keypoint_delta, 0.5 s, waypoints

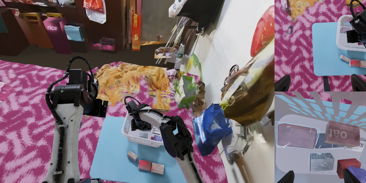R 59 851 468, 14 97 18, 99 -14 1, 75. L -170 531 376, 6 90 44, 99 -1 -12, 94. Camera 934, 2 73 68, 100 -3 0

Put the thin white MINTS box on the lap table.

R549476505526501451447505539 L500500500505500499496500500
